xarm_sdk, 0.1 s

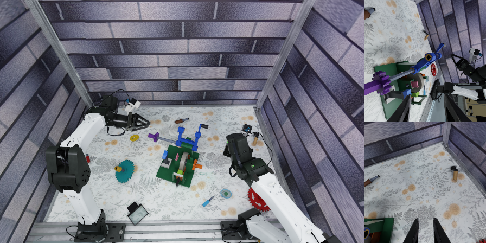R 294 -283 235, 78 -23 -58, -35 -93 -10, 22. L 401 125 249, 9 -93 -35, -35 -36 86, 46. Camera -115 -36 903, 63 -1 -78, -2 -100 0
right.set_servo_cartesian([294.1, -282.5, 234.5, -170.5, -53.9, -28.3])
right.set_gripper_position(194)
left.set_servo_cartesian([400.7, 125.1, 249.5, 112.3, -21.0, -2.7])
left.set_gripper_position(413)

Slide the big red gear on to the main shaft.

right.set_servo_cartesian([294.2, -282.6, 234.8, -170.5, -54.0, -28.4])
right.set_gripper_position(189)
left.set_servo_cartesian([411.7, 144.1, 232.5, 106.5, 5.6, 7.1])
left.set_gripper_position(415)
